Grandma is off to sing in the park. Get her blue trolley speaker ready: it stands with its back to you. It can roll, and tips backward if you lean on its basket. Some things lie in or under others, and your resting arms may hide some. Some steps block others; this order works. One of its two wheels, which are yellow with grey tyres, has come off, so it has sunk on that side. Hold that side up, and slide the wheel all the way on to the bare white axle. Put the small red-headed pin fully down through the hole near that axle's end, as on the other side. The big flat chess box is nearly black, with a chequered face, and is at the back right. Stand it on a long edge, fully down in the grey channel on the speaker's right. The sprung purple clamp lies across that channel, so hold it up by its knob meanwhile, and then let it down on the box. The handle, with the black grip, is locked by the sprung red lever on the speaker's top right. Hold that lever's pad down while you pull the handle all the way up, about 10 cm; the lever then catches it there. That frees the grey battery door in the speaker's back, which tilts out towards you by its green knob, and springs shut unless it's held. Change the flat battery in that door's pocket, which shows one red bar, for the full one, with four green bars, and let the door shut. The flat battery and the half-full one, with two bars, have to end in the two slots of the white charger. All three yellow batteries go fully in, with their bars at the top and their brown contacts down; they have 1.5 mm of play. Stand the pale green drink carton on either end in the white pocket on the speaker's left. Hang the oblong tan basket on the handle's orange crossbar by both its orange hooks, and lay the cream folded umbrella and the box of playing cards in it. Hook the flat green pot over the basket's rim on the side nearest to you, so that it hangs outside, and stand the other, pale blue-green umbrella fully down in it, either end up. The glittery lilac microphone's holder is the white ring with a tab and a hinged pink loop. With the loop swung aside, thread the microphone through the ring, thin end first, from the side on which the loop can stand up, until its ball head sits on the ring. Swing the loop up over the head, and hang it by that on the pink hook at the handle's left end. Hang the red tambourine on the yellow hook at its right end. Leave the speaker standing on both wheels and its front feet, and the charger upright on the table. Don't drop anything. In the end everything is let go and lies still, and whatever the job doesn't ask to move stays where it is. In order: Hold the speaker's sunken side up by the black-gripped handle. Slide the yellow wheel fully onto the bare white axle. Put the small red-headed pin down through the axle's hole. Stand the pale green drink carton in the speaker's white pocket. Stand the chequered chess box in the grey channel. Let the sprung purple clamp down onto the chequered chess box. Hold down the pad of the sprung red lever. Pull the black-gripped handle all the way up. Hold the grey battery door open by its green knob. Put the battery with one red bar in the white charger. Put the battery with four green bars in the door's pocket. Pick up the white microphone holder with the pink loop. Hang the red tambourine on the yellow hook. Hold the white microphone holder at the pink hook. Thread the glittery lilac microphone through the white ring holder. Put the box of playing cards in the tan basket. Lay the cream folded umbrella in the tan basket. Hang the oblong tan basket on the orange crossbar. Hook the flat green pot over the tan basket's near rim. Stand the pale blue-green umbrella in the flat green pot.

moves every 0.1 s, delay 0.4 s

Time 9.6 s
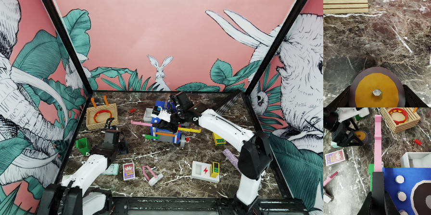C551 R498674365430570511516500599016 L444708355501582557598487517071

R505495503498501504490 L512490515494489472490
R505495503498501504490 L511489515493490472490
R505495503498501504490 L511488514493491472490
R505495503498501503490 L511487514492491472490
R503496502 L512487513492491473490
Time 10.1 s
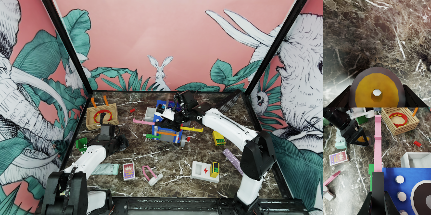C551 R500673365427568509514502599016 L446709358520586547584460537071

R501498501 L513487513491492473490
L514487513490492473490
L515487515489492473490
L517486516488492473490
L519486517487493473490
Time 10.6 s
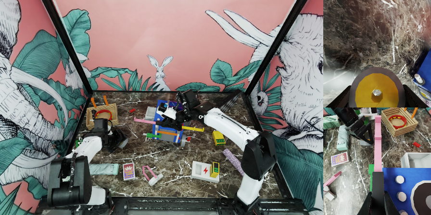C551 R501672365425566509514503599016 L448707362538583541566445552071

L520486517485493473490
L522486518484493474490
L523485518483493474490
L527487516483494476490
L529489513484495479490
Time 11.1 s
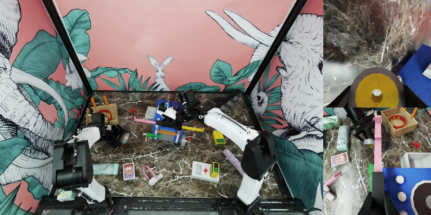C551 R501672366425566509515504599016 L452705369559575531541439568071

L527491509486496482490
L526493504491498487490
L522495502494499490490
L519496500497499493490
L517499500498499494490
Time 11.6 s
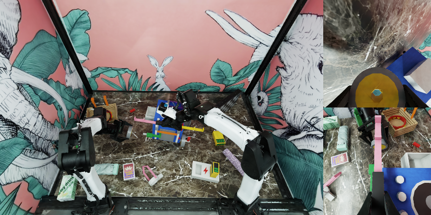C551 R501672366425566509515504599016 L458704375571566525524444580071

L516501498498500495490
L515501498498500496490
L515500499499500496490
L513500498499500496490
L510499498499500497490
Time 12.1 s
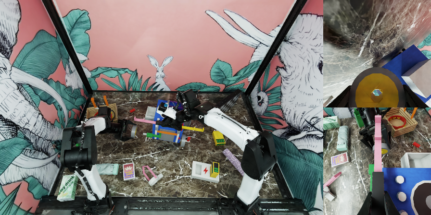C551 R501672366425566509515504599016 L463705375574564523520447583071

L507497499499500497490
L506496500499500497490
L506496499499501497490
L507496499499501497490
L506496499499501497490
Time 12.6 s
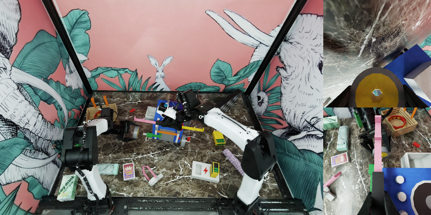C551 R501672366425566509515504599016 L465706375574563523519447583071

L505496500
L503497500
L501498501
hold
hold
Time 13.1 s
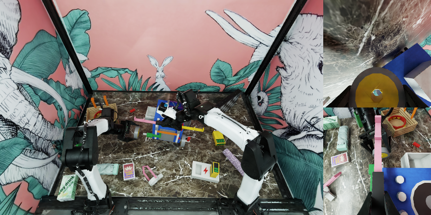C551 R501672366425566509515504599016 L466705374575562522519448583071

hold
L503503502501500499490
L505506502501501498490
L507508502
L506509501
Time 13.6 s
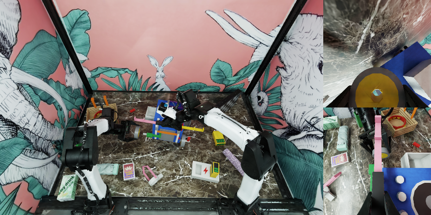C551 R501672366425566509515504599016 L467705374576561522518447583071

L506508500500501498490
L507508499
L508510499
L507509498
L504508497
L501507497
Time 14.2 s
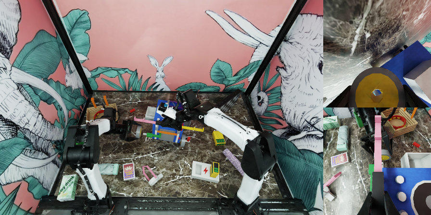C551 R501672366425566509515504599016 L469706376578559521518446582071

L500507497
L500507496
L500506496
L500504498
hold
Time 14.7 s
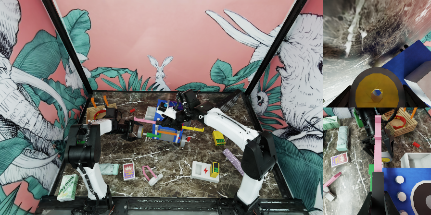C551 R501671366425566509515504599016 L471707376578559522518446582071

hold
hold
hold
hold
L500501498500501499490
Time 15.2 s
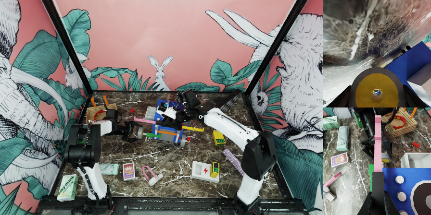C551 R501671366425566509515504599016 L471708375578559521518446583071

L499501498
L499501498
hold
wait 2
L501499499
L504500499
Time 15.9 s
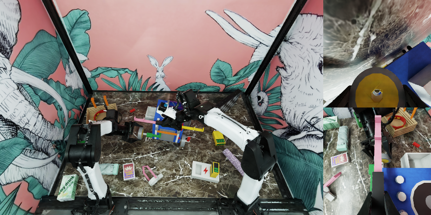C551 R501671366425566509515504599016 L471709375579558521517447583071

L506500499499501500490
L506499500
L507499500
L507499501
L506499500
L505499500
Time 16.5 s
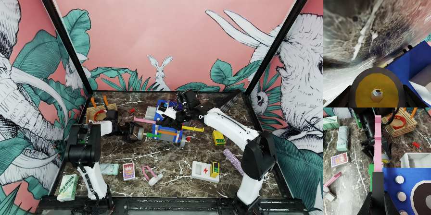C551 R501671366425566509515504599016 L472709374579558520518447583071

L503499500
L502499500
L502499500
L502499500
L502499500
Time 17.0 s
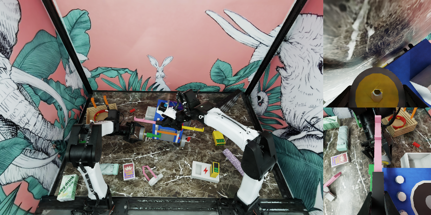C551 R501671366425566509515504599016 L473709374579558520518446582071

hold
hold
hold
hold
L506500499
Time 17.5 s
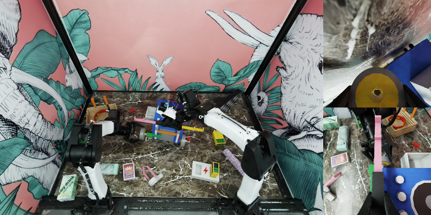C551 R501671366425566509515504599016 L474709374579558519518447583071

L513500498
L517501497
L516500498
L511500499
L506499500501498502490
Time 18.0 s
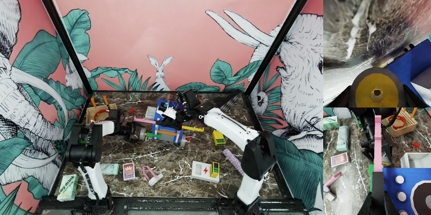C551 R501671366425566509515504599016 L476709374579558519518448583071

L504499500501498503490
L504499500501498503490
L505499500502498502490
L506499500502498502490
L505499500501498502490
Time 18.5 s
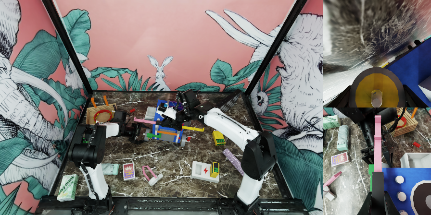C551 R501672365425566509515503599016 L481710373580557518519448583071

L502499500
hold
hold
L499499501502499502490
L499499501502499502490
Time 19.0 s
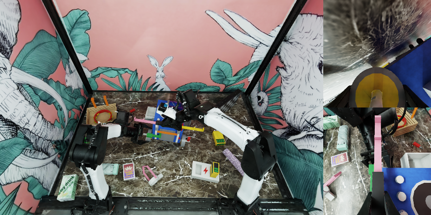C551 R501672366425566509515503599016 L484710372580558518518448584071

hold
hold
hold
hold
hold
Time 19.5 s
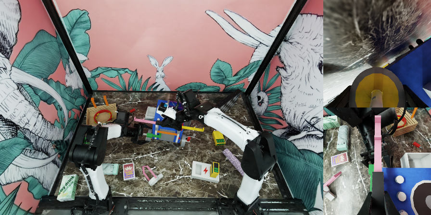C551 R501672366425566509515503599016 L484710372579559519518448583071

L500500500500500500524
L500500500500500500524
L500500500500500500521
hold
hold
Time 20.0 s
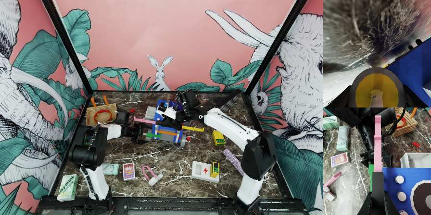C551 R501671366425566509515504599016 L484710372578559520518448583082

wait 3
L487490498
L475482495
L478482494
L474482496504505502500
L473484496506510504500
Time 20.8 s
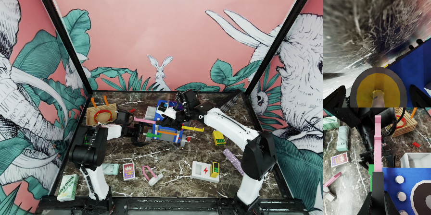C551 R501671366425566509515504599016 L484710372578559519519448584093

R498501499500500499490 L474489501510515508500
R495503498501500497490 L475494505513518510500
R492504497502500496490 L483501505514520511500
R490505497503500494490 L485508505512520512500
R489505497503500494490 L484512506511518513500
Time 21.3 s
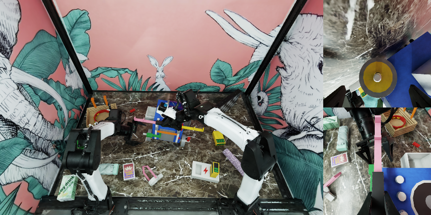C551 R501671366425566509515504599016 L472702373575562521525444579093

R489505497503500494490 L483511508511517513500
R492503498502500496490 L482506513514518513500
R495501499 L482504516515519513500
R496500499 L482503519516519513500
R497500499 L483503519516520513500
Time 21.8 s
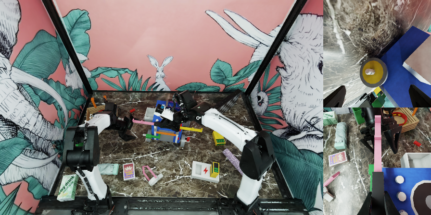C551 R498673365429569511515501599016 L467700376571568518546436561093

R496500499 L484504518516520513500
R497500499 L485505519516520513500
R497500499 L485507518516520514500
L486508519516520514500
L486509519515521514500
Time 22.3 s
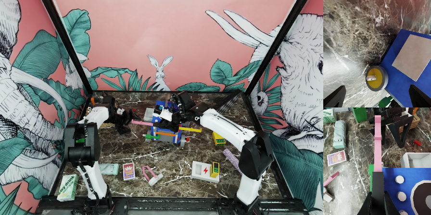C551 R498674365430570511516500599016 L463697383565574519566433534093

L486510520515521514500
L486512520515522514500
L486514519515522514500
L486515520515522514500
L486515520515522514500
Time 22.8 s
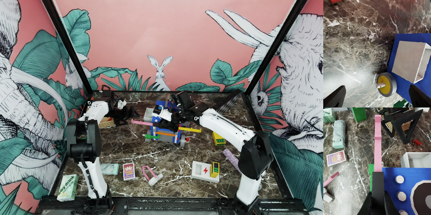C551 R497674365430571511516500599016 L459696391558578522580440502093

L485513522515521514500
L484512523516521514500
L483512524516521514500
L482513524517521514500
L482514526517521514500
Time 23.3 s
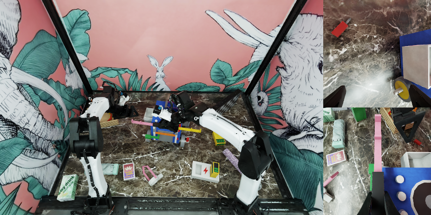C551 R497674365431571512516500599016 L456697398551582525585456471093

L481514527518521514500
L485512522513516510500
L486513521513515510500
L487513520512514509500
L487514520512513509500
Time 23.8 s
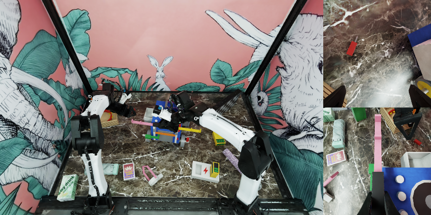C551 R497674365431571512516500599016 L451699405545584531579479442093

L489513517509510507500
L489512516507509506500
L490512516507508505500
L489513516507508505500
L489514514507508506500
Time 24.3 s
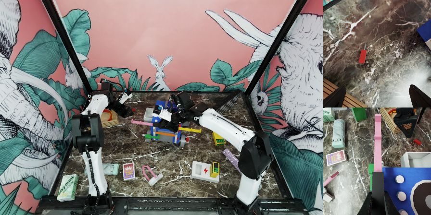C551 R497674365431571512516500599016 L448701409543584535572492431093

L490514514507509506500
L491513513506507505500
L492512512504505503500
L493511510502503502500
L494510509
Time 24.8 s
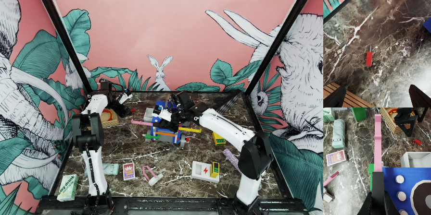C551 R497674365431571512516500599016 L446702412541583537565502424093

L495510507
L495511506
L495511506
L496510505
L497506503
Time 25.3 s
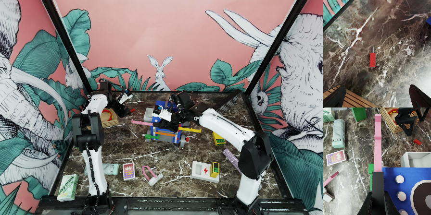C551 R497674365431571511516500599016 L445702413541583538563505422093

L499501502
L500498502
L500498502
hold
hold
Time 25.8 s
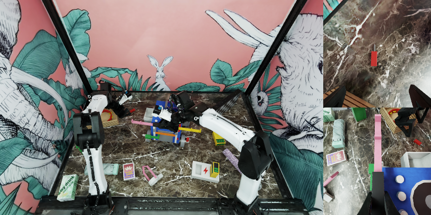C551 R498674365431571511516500599016 L444705414541583537562505422093

hold
hold
R500500500500500500525 L504508504500499500460
R500500500500500500525 L507515508500498500460
R499500500500500500520 L510521510500498500460
R497498503 L510524510499497500478
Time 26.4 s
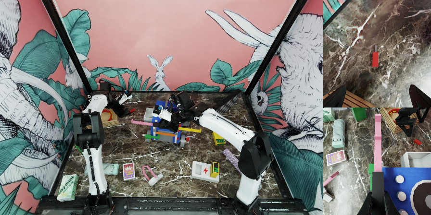C551 R498674365431571511516500599016 L444704415541583538562506422093

R506487503503500502500 L513521509499498499487
R515480502502500502500 L513517508
R515479500 L510511506
R517474498503500502500 L508508506
R515472495503499502500 L508506506
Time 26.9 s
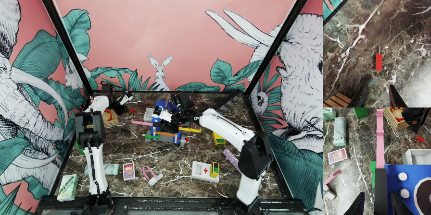C551 R499674363432573510516502599039 L445712418540583539563507422032

R514473494503499502500 L508506505
R512477495502499502500 L508506503
R509484496 L509508503
R505489497 L509508504
R502491497 L509509505
